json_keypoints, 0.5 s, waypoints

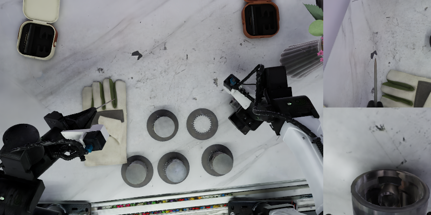R 310 -248 41, 6 9 -99, 70 -71 -2, 85. L 295 164 193, 61 -57 -54, -78 -33 -53, 2. Camera 274 12 865, 5 -2 -100, -1 -100 2
{"right": {"points": [302.6, -259.0, 159.8, 272.8, -210.8, 41.7, 346.9, -285.3, 39.4]}, "left": {"points": [221.4, 232.5, 258.4, 286.3, 160.0, 187.4, 303.5, 167.3, 199.1]}}

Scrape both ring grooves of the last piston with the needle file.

{"right": {"points": [264.2, -307.0, 143.2, 288.1, -207.7, 61.0, 363.5, -281.6, 61.6]}, "left": {"points": [221.4, 232.5, 258.4, 286.9, 160.4, 187.7, 302.6, 167.0, 198.3]}}
